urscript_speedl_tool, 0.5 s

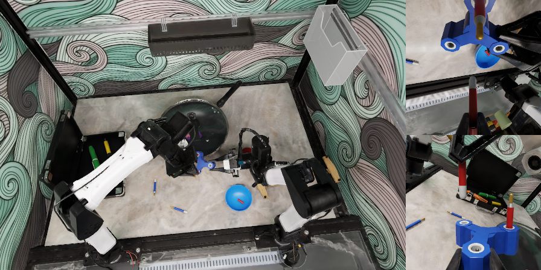R 14 813 361, -99 8 -8, -11 -43 90, 24. L -47 742 304, 46 88 -12, 87 -42 27, 7. Camera 968, -2 86 52, 100 3 0

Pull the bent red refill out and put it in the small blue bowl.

speedl(in_tool([0.017, 0.087, -0.110, -0.17, -0.26, 0.17]), a=5) # right
rq_move(255) # right
speedl(in_tool([-0.001, 0.007, 0.016, 0.02, 0.05, 0.08]), a=5) # left
rq_move(255) # left
